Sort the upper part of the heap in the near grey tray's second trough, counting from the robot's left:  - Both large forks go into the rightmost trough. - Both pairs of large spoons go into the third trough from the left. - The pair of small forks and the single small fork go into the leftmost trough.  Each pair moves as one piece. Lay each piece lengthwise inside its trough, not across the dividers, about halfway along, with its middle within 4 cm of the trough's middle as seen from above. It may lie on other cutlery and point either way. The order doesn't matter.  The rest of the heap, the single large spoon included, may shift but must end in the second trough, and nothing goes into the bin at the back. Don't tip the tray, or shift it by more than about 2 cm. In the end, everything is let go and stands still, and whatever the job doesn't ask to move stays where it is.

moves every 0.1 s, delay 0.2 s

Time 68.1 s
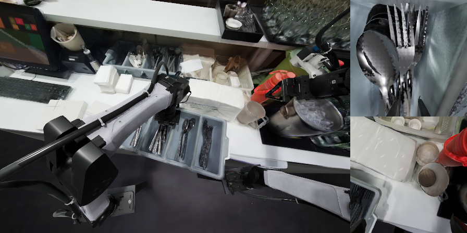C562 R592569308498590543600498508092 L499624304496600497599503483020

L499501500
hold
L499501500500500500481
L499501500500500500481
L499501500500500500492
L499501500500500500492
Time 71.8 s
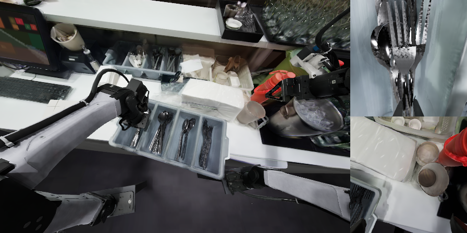C562 R592569308498590543600498508092 L467627303500600508597502476009

L500503503
L500505503
L500505503
L501502502500501500514
L502500501500501500514
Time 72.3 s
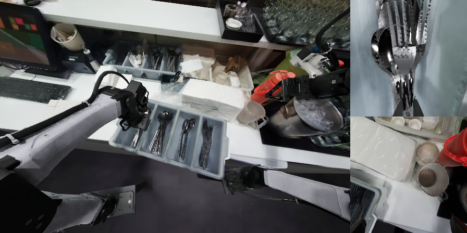C562 R592569308498590543600498508092 L466629304500600509597502476009

L502499501500501500511
L502498501
L502498501
L502498501
L502498501
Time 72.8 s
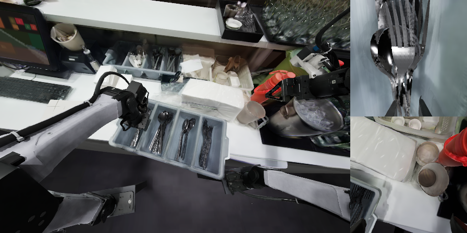C562 R592569308498590543600498508092 L466630305500600508597502476022

L502498501
L502498501
L502498501
L502498501
L502498501
L501498501
L501498501
L501498501
L501498501
L500498501
L500498501
L500498501
L501498501
L501498501
L501498501
L500498502
L500498501
L500498502
L501498501
L501498501
L501498501
L501498501
L500498501
L500498502
L500489501
L501480501500501500500
L504462502499502500500
L507450503499503500500
L521456503500503500500
L533471500499502500500
L537484496497501501500
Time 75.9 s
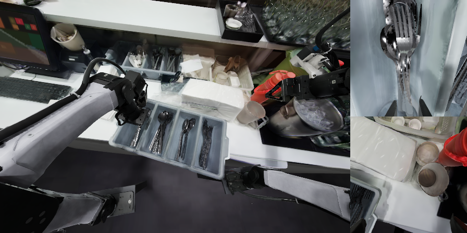C562 R592569308498590543600498508092 L467618304499600505597502474022

L538493495497498501495
L540496495497496501495
L541498493497496501500
L527499496498495501500
L523502498499495500500
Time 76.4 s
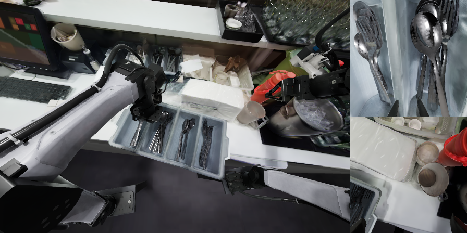C562 R592569308498590543600498508092 L481612303498600502595502468018

L521503500499495500500
L522505500498496501500
L520505499498497501500
L515504500499497501500
L509504501499497501500
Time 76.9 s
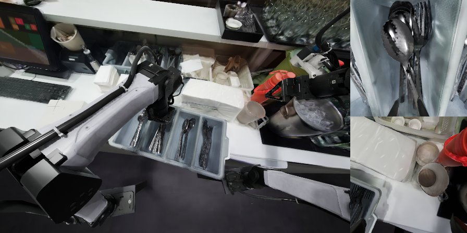C562 R592569308498590543600498508092 L493613302497600499595502470018

L505505502499497501500
L502507503
L502507504
L502507504
L502507505
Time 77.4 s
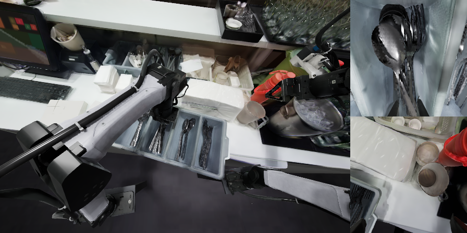C562 R592569308498590543600498508092 L495616303496600498596503471018

L502505505
L502503504
L501501503
L501501503
L501501503
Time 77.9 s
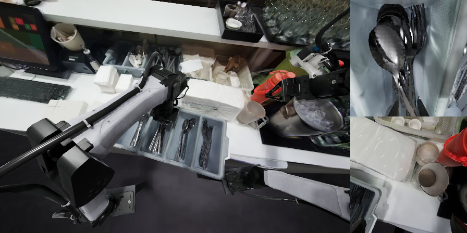C562 R592569308498590543600498508092 L496618303496600496596503471018

L502501503
L502501503
L501501503
L501501503
L501501503
L501501503
L502501503
L502501503
L501501503
L501501503
L502500503
L502501503
L501500503
L501501503
L502501503
L502500503
L501500503
L501500503
L501500503
L502500503
L503507503
L503513504
L501515502
L498518497
L497519496497499502500
L497518496498499502500
L497517496498499502500
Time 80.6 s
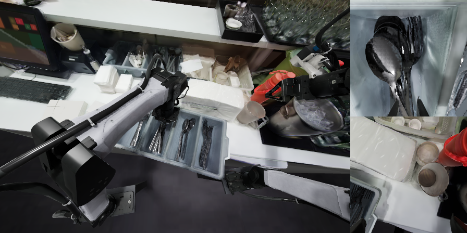C562 R592569308498590543600498508092 L497620306498600499596502471018

L496516495497499502500
L496515495497499502500
L496515495498499502500
L497513495
L496509495498499502500
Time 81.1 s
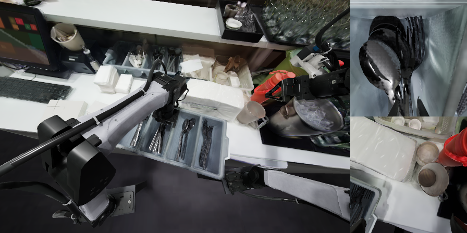C562 R592569308498590543600498508092 L497624306498600499596502471018

L497507496
L497507496
L497507496
L497507496
L497507496
L498505497
L499503498
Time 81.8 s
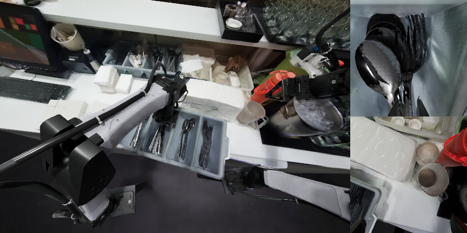C562 R592569308498590543600498508092 L497626305497600499596502471018

L499502499
L500502499
L500502499
L500502499
L500502499
L500502499
L500502499
L500502499
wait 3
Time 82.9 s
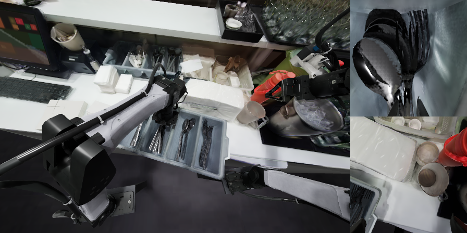C562 R592569308498590543600498508092 L497627305497600498596503472018

L500500499499500500483
L500500499500500500483
L500500499500500500495
hold
hold
hold
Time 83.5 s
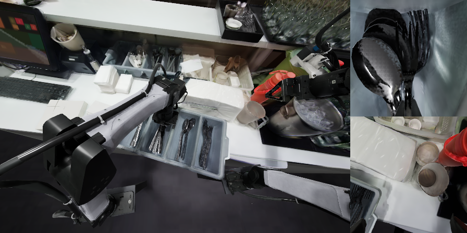C562 R592569308498590543600498508092 L497627305497600497596503472006

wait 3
L501498499500498500496
L503497499500496500496
L506495498500493500496
L509493497500490500496
L510480499502489499496
L510467500505490498496
L499454505510494497496
L486445509514497496496
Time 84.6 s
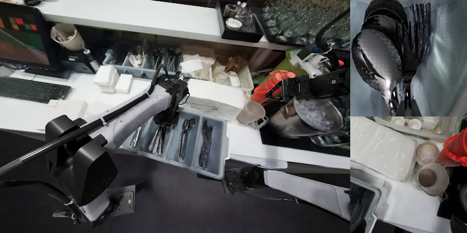C562 R592569308498590543600498508092 L498626303495600496598504481006

L470450510515499495496
L459460511515501496496
L452476510512502498496
L452487509510504500496
L453489507510506501496
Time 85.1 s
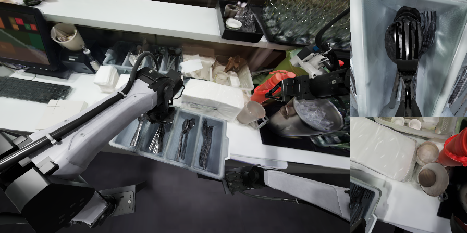C562 R592569308498590543600498508092 L491614304500600506599501486006

L454486507510507500496
L454486508511507500496
L454489508511507500496
L458492506510507500496
L469504504508507500496
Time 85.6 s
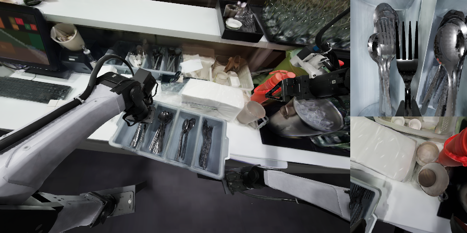C562 R592569308498590543600498508092 L473616306501599514599501485006

L480513503506506500496
L487517502504506500496
L492506502504504500496
L494502505504503499496
L496501508504502499496
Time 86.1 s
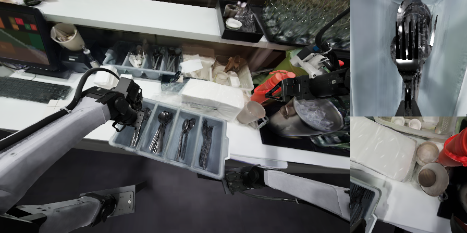C562 R592569308498590543600498508092 L463624306501598519598503481006

L496503509504502499496
L496504508503502500496
L496504507
L496503506
L496503506
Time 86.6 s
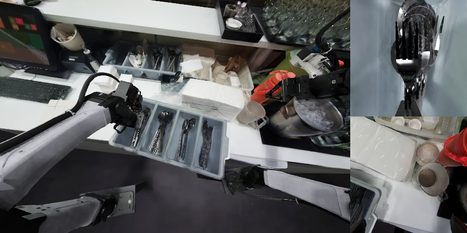C562 R592569308498590543600498508092 L462627307502598522598502480006

L497504506
L497505507
L497506507
L497503506501501499514
L498502505501501499511
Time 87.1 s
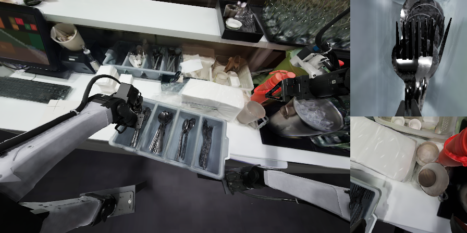C562 R592569308498590543600498508092 L462630308502598522598503479006

L498501503500501499507
L499498503
L499497504
L498497504
L498497504
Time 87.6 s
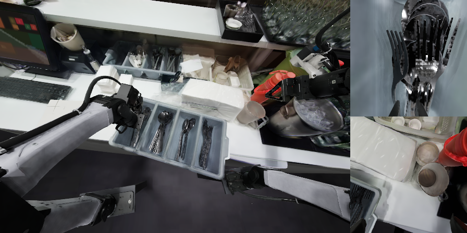C562 R592569308498590543600498508092 L461631308502598522598503479016

L498497504
L499497504
L499497504
L499497504
L498497504
L499497504
L499497504
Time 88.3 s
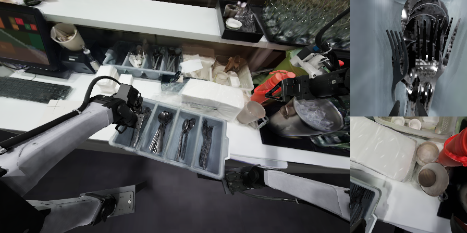C562 R592569308498590543600498508092 L461631308502598521598502479016

L499497504
L499496504
L499497504
L499496504
L499497504
L499497504
L499497504
L499497504
L499497504
L499496504
L500496504
L500496504
L500496503
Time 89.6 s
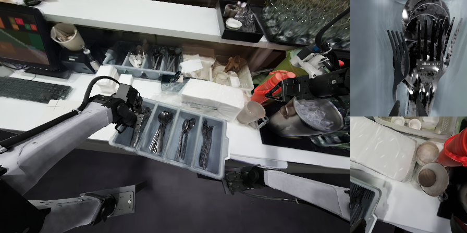C562 R592569308498590543600498508092 L461632309503598521598502479016

L500496504
L500496503
L501496503
L501496503
L501496503
L501487503501501500500
L501477503501502500500
L500459503503504500506
L500445503504505499506
L497432499509505498527
L495424497513505497524
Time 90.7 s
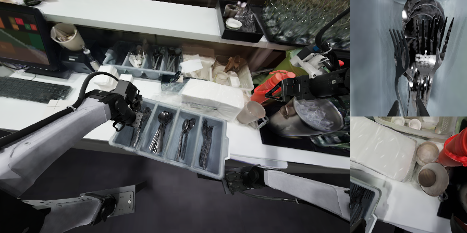C562 R592569308498590543600498508092 L461627308502598518597502476020

L492427491515503496540
L491434488515502496530
L492449487512502497529
L494459489510502498516
L497474493506501498507
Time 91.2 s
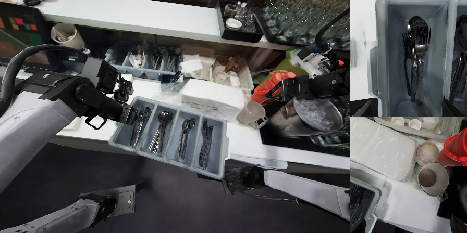C562 R592569308498590543600498508092 L458602305506595530596502473079

L499483495504501499500
L500488497
L500488497
L500488497
L500488497
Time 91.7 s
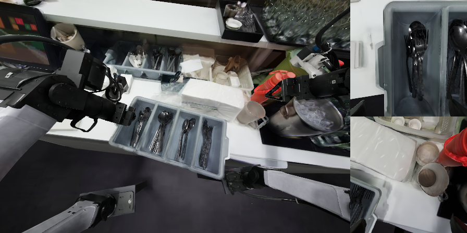C562 R592569308498590543600498508092 L457597303507594535596502472090

L500488497
L500488497
L500489498
L500493499
L500497499
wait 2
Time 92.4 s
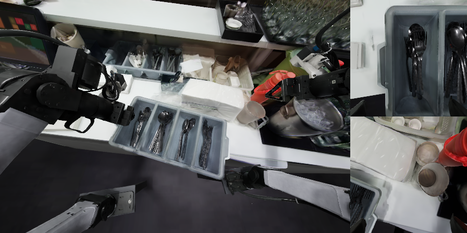C562 R592569308498590543600498508092 L457594303508593537596503472090

hold
hold
hold
hold
hold
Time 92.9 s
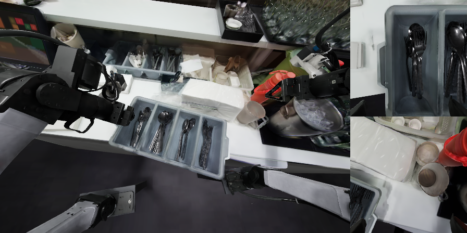C562 R592569308498590543600498508092 L457594303508593537596503472090

hold
hold
hold
hold
hold
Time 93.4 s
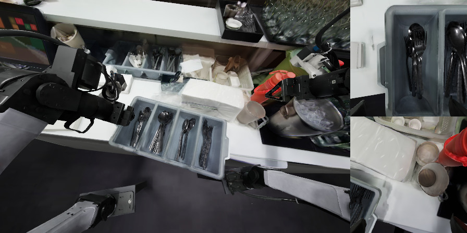C562 R592569308498590543600498508092 L457594303508593537596503472090

hold
hold
hold
hold
hold
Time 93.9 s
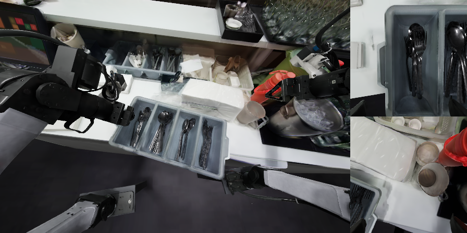C562 R592569308498590543600498508092 L457594303508593537596503472090

done
